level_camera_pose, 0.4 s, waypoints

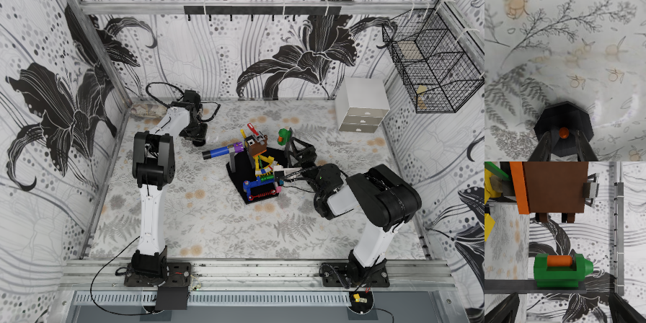R 165 752 508, -48 -2 88, 0 -100 -2, 85. L -189 877 642, 5 97 25, 99 -1 -15, 21. Camera 903, -1 86 52, 100 1 0
R541688377452498588500400498085 L453719411505597525599499485021

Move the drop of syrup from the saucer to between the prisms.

R541688377452498588500400498086 L453721410505597525599499484023
